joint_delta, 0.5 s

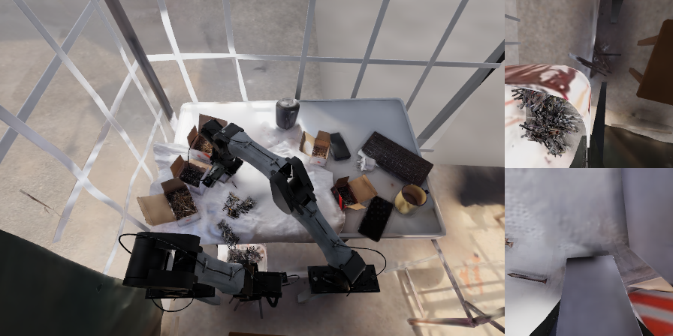R joints 43 148 136 -69 -2 -101, 385 120 33, 8 13 -99, 58 80 16, 44. L joints -95 92 29 -22 -11 -10, 11 33 -37, 18 -10 -98, -98 -10 -17, 3. Camera -105 26 906, 50 -1 -87, -3 -100 -1

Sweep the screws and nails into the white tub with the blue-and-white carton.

R516427347532522639499 L485398407489499485497
